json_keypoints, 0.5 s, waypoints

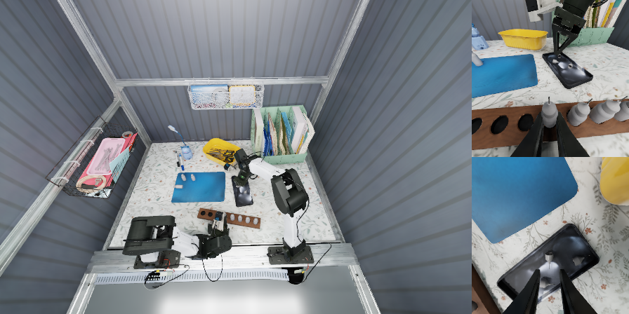R 364 -81 59, 14 25 -96, 85 -52 -1, 27. L 171 3 46, 90 -26 -34, -27 -96 2, 19. Camera -130 -60 892, 63 -1 -77, -3 -100 -1
{"right": {"points": [347.5, -111.5, 174.4, 344.0, -68.9, 59.8, 384.3, -93.5, 59.1]}, "left": {"points": [63.0, 34.1, 86.3, 166.0, -16.3, 46.0, 176.7, 21.5, 45.2]}}

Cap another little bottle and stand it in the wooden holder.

{"right": {"points": [347.8, -111.1, 175.0, 344.4, -68.4, 60.4, 385.1, -93.4, 59.8]}, "left": {"points": [64.2, 32.0, 76.6, 167.6, -14.8, 33.9, 176.9, 18.5, 34.2]}}
